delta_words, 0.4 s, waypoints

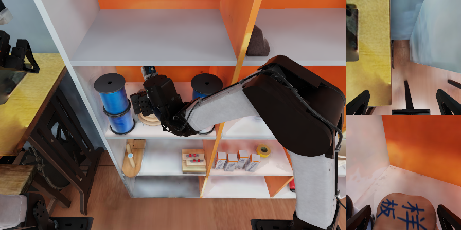R -83 458 493, -39 35 85, 91 1 41, 95. L -356 266 368, 2 89 46, 100 0 -3, 95. Camera 862, -1 76 65, 100 1 0

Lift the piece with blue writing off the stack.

R right 2 down 7 near 1 tipnear 1 tipright 1
